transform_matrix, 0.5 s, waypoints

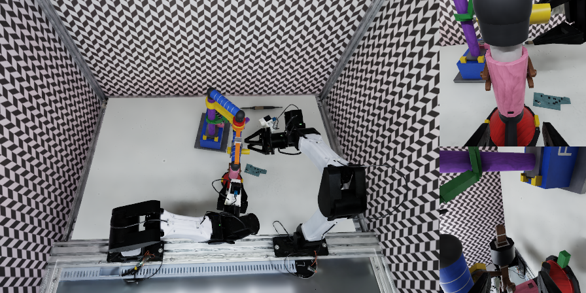R 351 -123 179, 11 92 -37, -5 -37 -93, 46. L 197 -57 140, 96 -15 -24, -16 -99 -1, 51. Camera -92 19 943, 49 -3 -87, -3 -100 2
right matrix: 0.993 -0.048 0.110 0.351 -0.120 -0.366 0.923 -0.123 -0.004 -0.929 -0.370 0.179; gripper: 0.046
left matrix: 0.233 -0.160 0.959 0.197 -0.052 -0.987 -0.152 -0.057 0.971 -0.014 -0.238 0.140; gripper: 0.051

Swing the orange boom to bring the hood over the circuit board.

right matrix: 0.994 -0.016 0.108 0.345 -0.106 -0.362 0.926 -0.142 0.025 -0.932 -0.361 0.198
left matrix: 0.216 -0.134 0.967 0.179 -0.035 -0.991 -0.130 -0.051 0.976 -0.005 -0.219 0.154; gripper: 0.052
